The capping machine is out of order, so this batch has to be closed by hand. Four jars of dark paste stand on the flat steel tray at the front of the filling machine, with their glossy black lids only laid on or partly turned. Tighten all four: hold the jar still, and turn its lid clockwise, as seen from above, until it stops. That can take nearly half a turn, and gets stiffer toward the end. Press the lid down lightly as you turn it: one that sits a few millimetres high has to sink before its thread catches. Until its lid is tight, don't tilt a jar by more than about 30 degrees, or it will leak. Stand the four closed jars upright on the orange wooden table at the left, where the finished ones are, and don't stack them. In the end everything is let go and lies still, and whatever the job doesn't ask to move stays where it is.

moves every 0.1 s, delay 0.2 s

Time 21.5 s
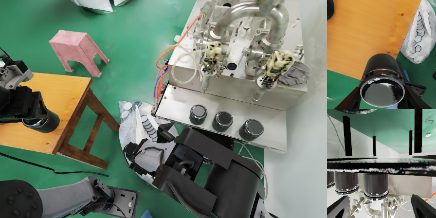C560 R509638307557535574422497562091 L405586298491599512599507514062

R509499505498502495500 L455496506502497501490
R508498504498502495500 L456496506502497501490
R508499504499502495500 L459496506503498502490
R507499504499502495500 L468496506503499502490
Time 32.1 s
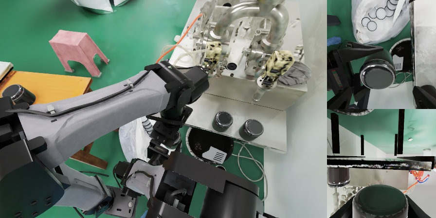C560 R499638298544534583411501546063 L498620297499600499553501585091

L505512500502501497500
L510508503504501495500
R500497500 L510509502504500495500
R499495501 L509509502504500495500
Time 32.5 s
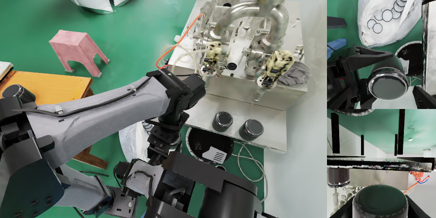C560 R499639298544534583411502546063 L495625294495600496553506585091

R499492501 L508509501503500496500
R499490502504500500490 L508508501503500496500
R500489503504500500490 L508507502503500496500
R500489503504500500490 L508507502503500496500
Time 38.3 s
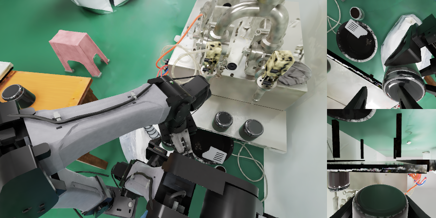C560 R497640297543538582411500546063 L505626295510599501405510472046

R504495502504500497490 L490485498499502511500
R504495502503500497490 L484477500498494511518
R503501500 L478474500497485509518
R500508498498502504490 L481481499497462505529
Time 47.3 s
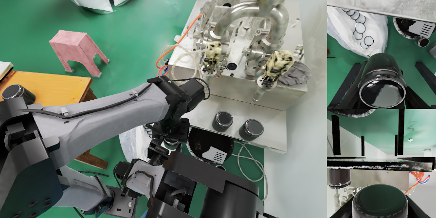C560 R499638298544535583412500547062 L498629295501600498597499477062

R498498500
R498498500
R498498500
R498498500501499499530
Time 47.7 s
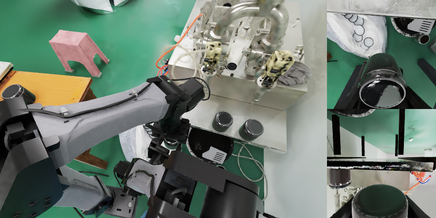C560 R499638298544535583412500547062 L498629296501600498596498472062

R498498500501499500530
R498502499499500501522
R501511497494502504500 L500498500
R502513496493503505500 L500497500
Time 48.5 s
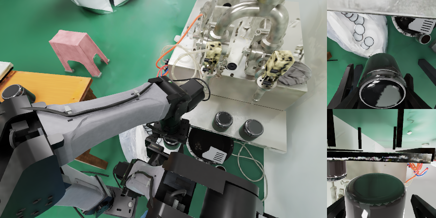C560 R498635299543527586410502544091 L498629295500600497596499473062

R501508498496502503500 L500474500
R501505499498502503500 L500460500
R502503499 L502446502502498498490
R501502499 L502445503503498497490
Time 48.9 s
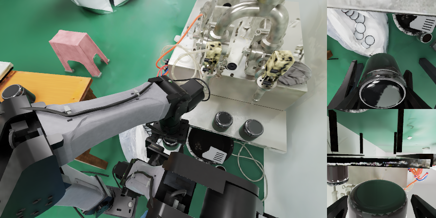C560 R498637299544532584411501546091 L497628295499600496596500473062

L487450500502495499490
L473456497501492500490
L473467496500492501490
R509500501500502498500 L467470499501491501490
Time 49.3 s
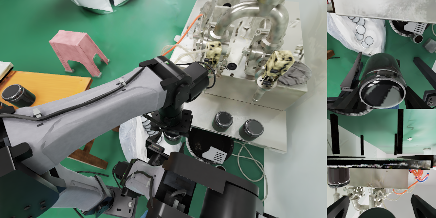C560 R498638298544534583412500547091 L498615296501600498597498475062

R518500503500505499500 L465473501502492500490
R524501503500506499500 L459473502502491500490
R530501503500508499500 L454474500502491500490
R531501502500508498500 L452478497501492501490
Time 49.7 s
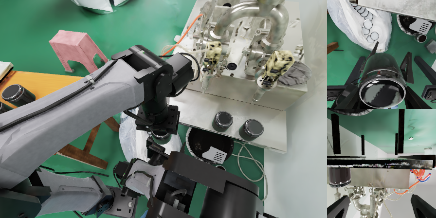C560 R500638299545534583412499548091 L488608295501600498599499485062

R529499501500507499500 L452482495500494502490
R528499500500507499500 L452484495500494503490
R528499500499507499500 L453484495500495503490
R526497501500507500500 L453483495500495502490
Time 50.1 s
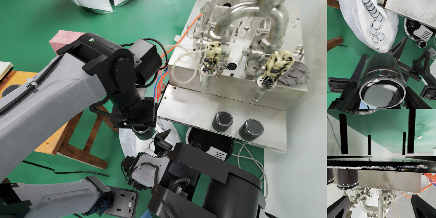C560 R507638300552533579416500555091 L475602296503600500600497498062

R526497500500506500500 L453483494501496502490
R525497500500506500500 L454482494504496501490
R523497499500506500500 L455481495507497500490
R521498500500505500500 L456481496510497500490
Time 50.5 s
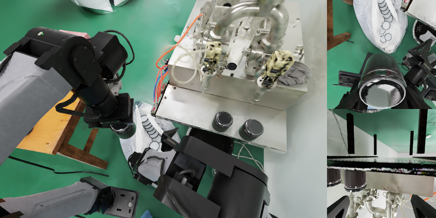C560 R514639301557533575420501560091 L461597296502600501600498510062

R521498499499505500500 L456482496510497501490
R521498499499505500500 L457483497510497503490
R519498500500505500500 L458483499509497504490
R519498500500505500500 L458483501509498505490
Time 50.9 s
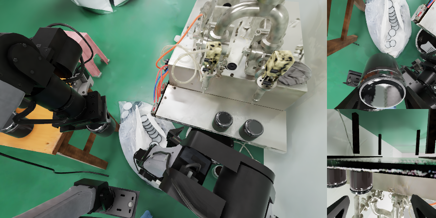C560 R518639301560533573423501564091 L448592295503600510598496519062

R519499499500504500500 L458481502509498506490
R519498499500504500500 L458481504508498506490
R517498499500504500500 L458481505507498506490
R515498500500504501500 L457484506504498506490
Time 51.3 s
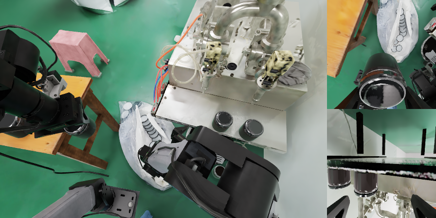C560 R523639302564533570426501567091 L434590293499599514595497530062

R514499500500504501500 L457488507501499505490
R515499499500503501500 L456492508500499504490
R514499499501503501500 L455492507500498503490
R513499499501503501500 L456492507501498503490
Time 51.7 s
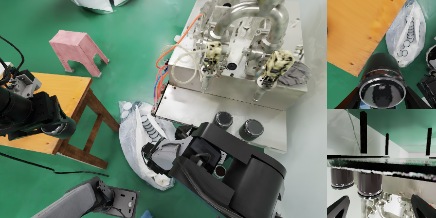C560 R527638302567533567429502570091 L419588292494599514592500539062

R511499501501503501500 L459491508501498503490
R510499500 L468492508502500503490
R509499500 L475498507500501501490
R508499499 L481502506499502500490
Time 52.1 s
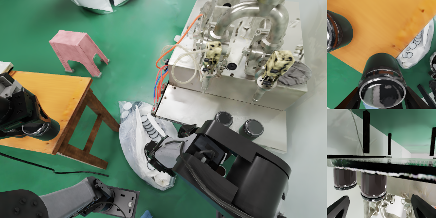C560 R530638302569533565431502572091 L407588292494599510589501546062

R508499500501502501500 L483505507499502499490
R507499500 L484504507499502499490
R506499500 L486502507
R505499500 L488500506501502501490
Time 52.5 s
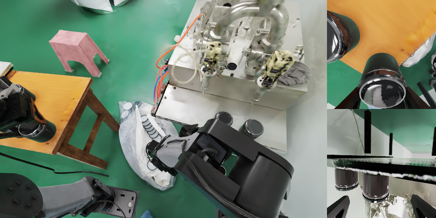C560 R531638302569533564432502573091 L403591292497600505588500547062

R506499500 L489500506
R507499500 L490502507501502501490
R507499500501501501500 L491505507500502500490
R506499501 L491506507
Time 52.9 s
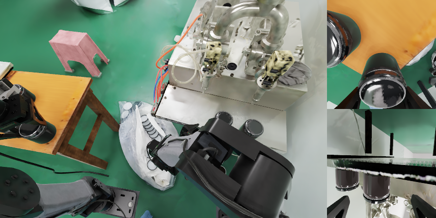C560 R532638302570533563432502574091 L402592292499600503588500547062

R504500501 L491504506
R503500500 L492502506
R502499500 L492502506
R502499500 L492502506
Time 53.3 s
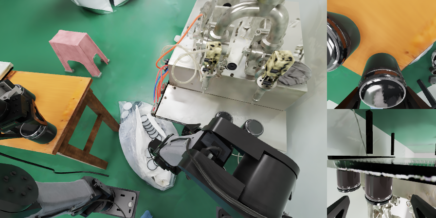C560 R533638302570533563433501575091 L401593292500600502588499547062

R502499500 L492502506
L493502505
L495501504
L497500502
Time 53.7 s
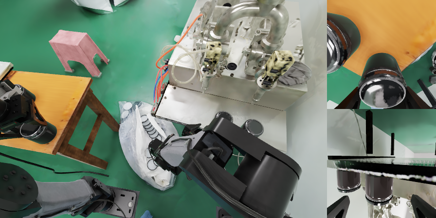C560 R533638302570533563433501574091 L401594292500600502589499546062

L498500502
L498500502
L498500502
L498500501
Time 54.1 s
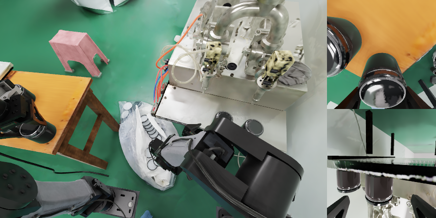C560 R533638302570533563433501574091 L400594293500600502589499545062

L498500501
L498500501
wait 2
R511502508500503500500 L499500501500500500519
R521505517500506500500 L500500501500500500519
R529507524500507500500 L500500501500500500515
R528508527501506500500 L503499498
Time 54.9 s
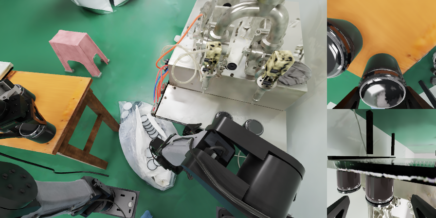C560 R534638303570534563433501575091 L400594293499600503589500545065

R520506525502503500500 L504487497502500502500
R513504524502502500500 L504476498506500505500
R504501518 L514467499510498508500
R499500512 L526462498513496509500
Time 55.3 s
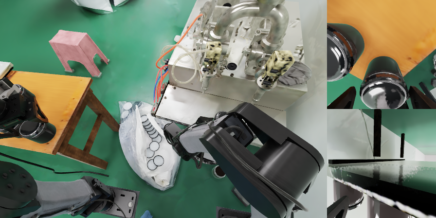C560 R546641309577535554442502581091 L399594294498600504589500545079

R495499507502498499460 L539470497512494506500
R496499505502499499460 L546480498510493502500
R497499504502499499473 L548494496505492497512
R497499503502499499484 L548505494501490494512
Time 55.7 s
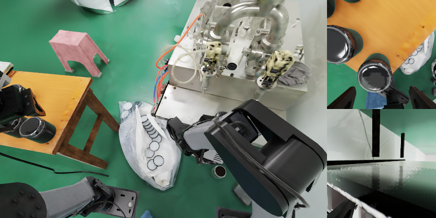C560 R548642312577535553443502582067 L404584296488598517588503546079

R493492501502499499484 L547512492498489492507
R490485497502499499484 L546513490497488492500
R480483491501496499490 L544514489496487492500
R467483486502492499490 L543515488494487493500
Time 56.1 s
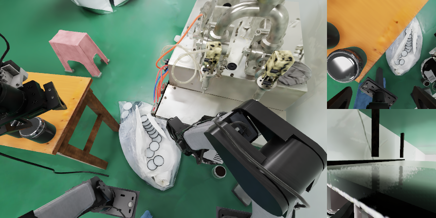C560 R547642312577535553442502582062 L419584298491597521587497549090

R459486485502488500490 L541515488493487494500
R457488486503487500490 L540516487492486494500
R461489489503488501490 L539516487491486496500
R462490491503489501490 L538516487489486497500
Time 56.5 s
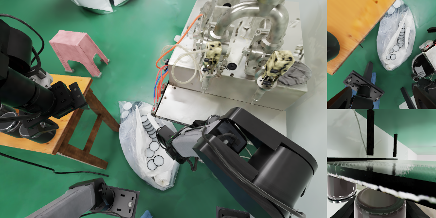C560 R537640308571534561434503575062 L433588298497598518584492554090

R464491492502490501490 L537517488488486499500
R465492493502490500490 L535519489486486500500
R468494493501491499490 L534520488488486501500
R471496492500491499490 L533519489490486502500
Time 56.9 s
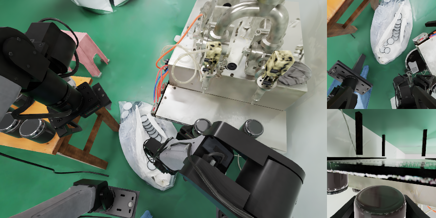C560 R525639305562534571425500566062 L447592298501599511580492560090

R474498493500492498490 L534518490494486502500
R475500493500492498490 L535517493496486502500
R476500494500493497490 L536518495497486502500
R477501494499493497490 L536518497498487502500
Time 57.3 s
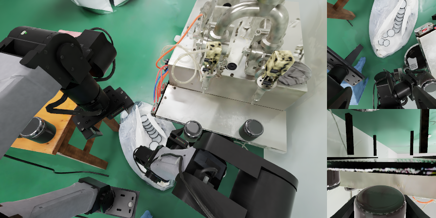C560 R516638303554534577419498558062 L459597297501600502575498566090

R479502495499493496490 L535519497498487502500
R481502495499493496490 L535519497499487502500
R481503496499494496490 L535518497499487502500
R480503496500494497490 L536518497499488502500
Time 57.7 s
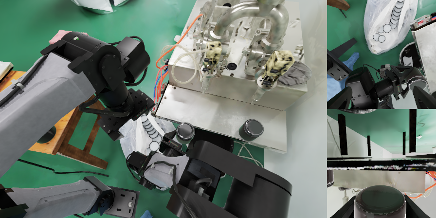C560 R510637301549535580415498553062 L472602297501600501570499571090

R480503497500495498490 L536517498499488502500
R482503497500496498490 L537516499500489501500
R484503497500497498490 L538513500501489500500
R486503497500498497490 L537510501501489499500
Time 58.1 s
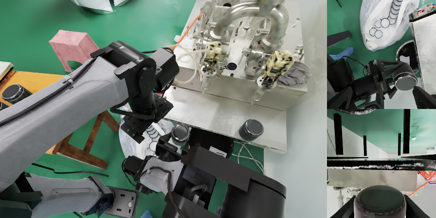C560 R505637300545535582412499548062 L484609297499600499564502577090

R490503496500499496490 L528506500501491499500
R492503496500499496490 L520509499501492500500
R495502496500500497490 L514511497500494500500
R496502496500500497490 L512512497500495500500
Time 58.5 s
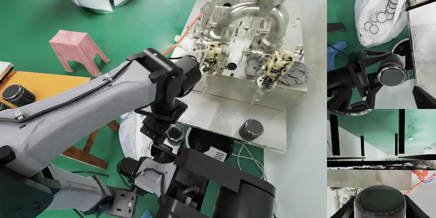C560 R501638300543535583412498547062 L494613298499600499559501581090

R495502496500500497490 L510514496499496501500
R496502496500500497490 L506513494499497502500
R496502496499499497490 L502513492498498502500
R497502496499499497490 L499514491498499503500
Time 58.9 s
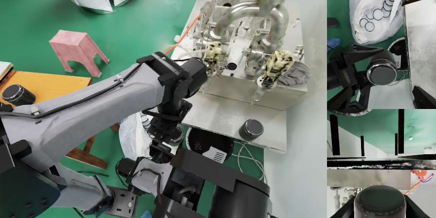C560 R500638300544534583412498547062 L498616299501600501555498583090

R496503496499499497490 L497515491497499503500
R495503496499499497490 L497515490497499503500
R494503496499499497490 L497516490497499503500
R495503496499500497490 L497513490497499503500
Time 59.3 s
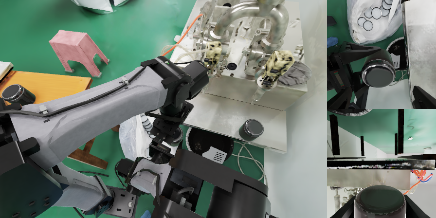C560 R500638300543534583412498547062 L499618299502600502554497584091

R497503496499500496490 L497510490497500503500
R498504496499500496490 L497508490497500503500
R499504496499500496490 L496507489497500504500
R499503496499499497490 L495507489497500504500
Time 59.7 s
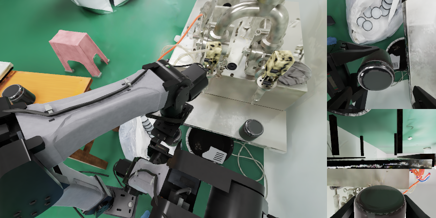C560 R499637300543534583412498547062 L500620300502600502554497584091

R499502497 L495507489497500504500
R500501498 L495506491497500504500
L496504494498499503500
L496501496
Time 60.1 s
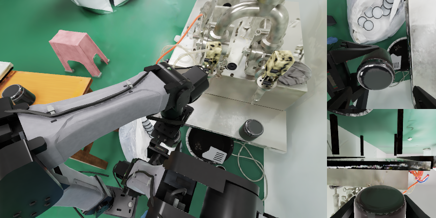C560 R498638299544534583411500546062 L500621298501600501555498584091

L496500496
L497499497
L496499497
L496499498
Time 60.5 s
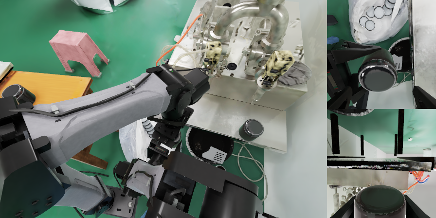C560 R499638298544534583411501546062 L500622298500600500554499584091

L497499498
L498499499
hold
hold
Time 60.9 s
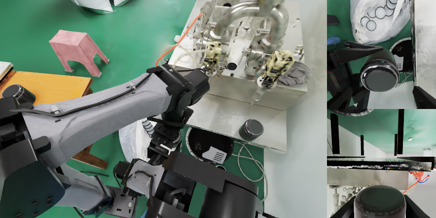C560 R499638298544534583411501546062 L499622297499600500554501584091

hold
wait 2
L499505501500500500493
L499509500500500500493
L499511500
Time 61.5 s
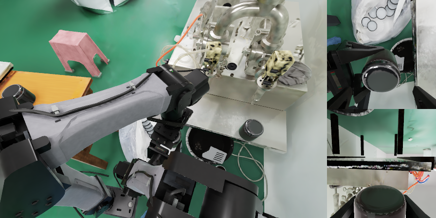C560 R499638298544534583411501546062 L499622297499600499554501584090

L501511502
L504510504502501497500
L506511506503501496500
L506511506503500496500
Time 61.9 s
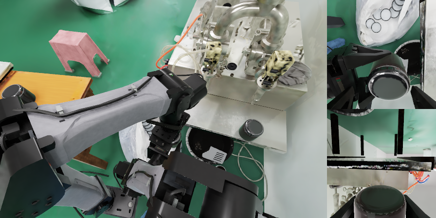C560 R499639298544534583411501546062 L496625295496600497554505584085

R501496501 L506510506503500496500
R501493502 L507508506503500496500
R501492502503500499490 L507506506503501496500
R501491503504500498490 L506505506503500496500
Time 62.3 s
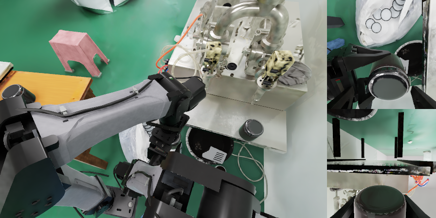C560 R498641298544537582412501547062 L496627295496600497554505584085

R501491503504500498490 L506505506503500497500
R501491503503500498490 L506505506503501497500
R501491503503500498490 L506505506503501497500
R501491502503500498490 L506505506503500497500
R500492503503500499490 L506506506503500497500
R499492503503500499490 L505506507503500497500
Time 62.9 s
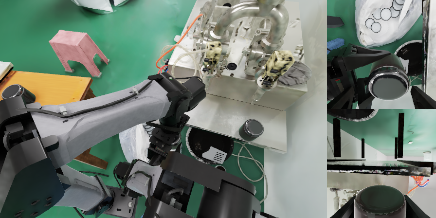C560 R499641298544537582412501547062 L496627294496600497554505584085

R498493503503499500490 L505507507503501498500
R498494502 L505507507503501498500
R497495502 L505508507503501498500
R498495502 L505508507503500498500
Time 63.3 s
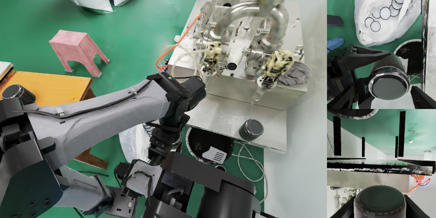C560 R499640298545536582412502547062 L497626294497600497554504584085

R498495502 L505499507503500498495
R498495502 L505491507503501498495
R498496502 L505491508503501498500
R498498501 L506493508503501498500
R499502499 L506498507502500497500
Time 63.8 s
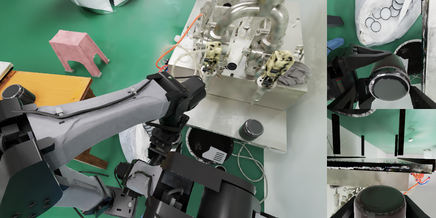C560 R499639298544533583411502546062 L496625294497600497554504584080

R498502499498501502490 L506502507502500497500
R499502499498501502490 L506503507502500497500
R499502499498501502490 L506506507502500497500
R499502499 L506509507502500497500
R499502499 L506510507502501497500
R499502499 L506512507502501497500
L506510507502500497500
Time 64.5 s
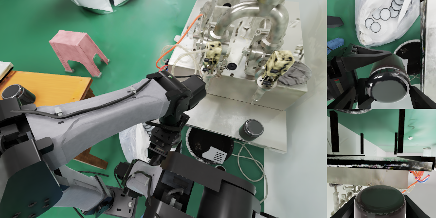C560 R499638298544532584411502546062 L496625295497600497554504584080

L506509507502500497500
L506508506502500497500
R501502499 L506506506
R504509497 L505505505
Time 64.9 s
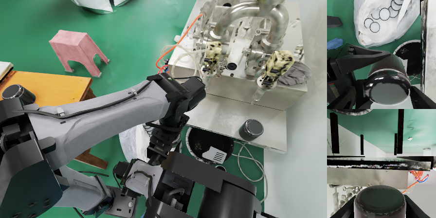C560 R498638299544533584411501546062 L496626295497600498554503584080

R505511497497501499490 L505505505
R504510497497501499490 L504504504
R504510497 L504502504
R504510497 L504500502
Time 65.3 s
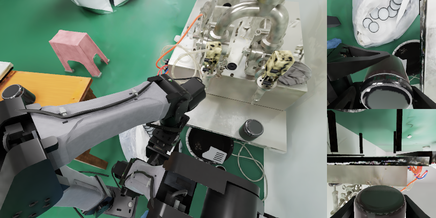C560 R497636299543532584411499546062 L497628295498600499554502584080

R503510497 L503500502
R503510497 L502500501
R503509497
R503509498
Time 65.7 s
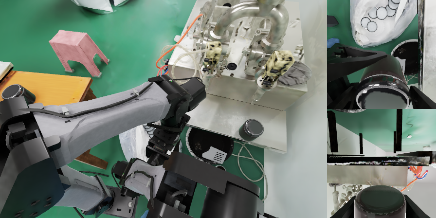C560 R498636299543532584411499546062 L498628296499600500554501584080

R503507498
R503505499
R502502499
hold
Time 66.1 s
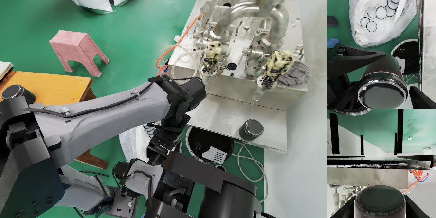C560 R498638298544533583412500547062 L498628296499600500554501584080

hold
hold
L500499499500500500466
L500499500500500500466
L500499500500500500481
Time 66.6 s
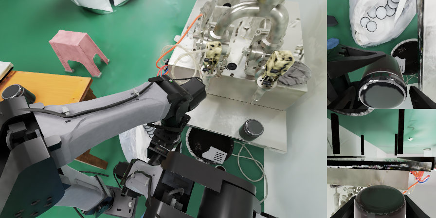C560 R499638298544533583412501547062 L498628296499600500554501584072

L500499500500500500484
L500499500500500500484
L500499500500500500484
L500500500500503500490
L500502500500506500490
L500502500500513501490
